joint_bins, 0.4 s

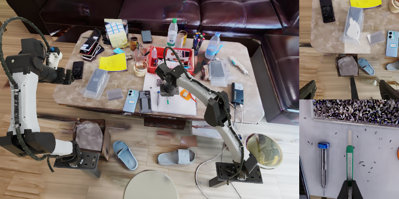R joints 45 146 140 -74 6 38, 390 -40 70, 19 4 -98, 11 -99 -2, 8. L joints 13 76 97 -83 7 12, 273 445 318, 48 -1 -88, -1 -100 1, 93. Camera -198 31 944, 53 3 -85, 7 -100 1

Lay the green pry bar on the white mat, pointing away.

128 127 105 149 129 129 0 128 128 128 128 128 128 255
